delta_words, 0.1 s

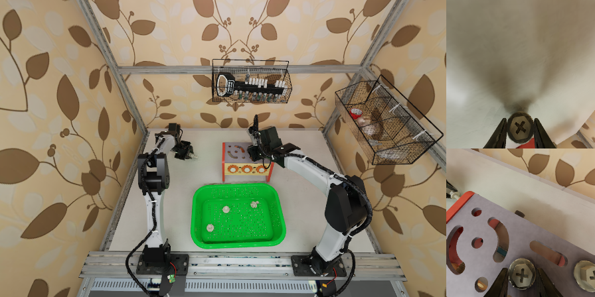R 127 696 560, -35 69 63, 88 1 47, 31. L -194 849 646, 36 89 27, 31 -38 87, 30. Camera 875, -1 77 63, 100 1 0

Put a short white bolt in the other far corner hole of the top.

R open 13 L left 6 up 36 near 5 cw 1 close 30
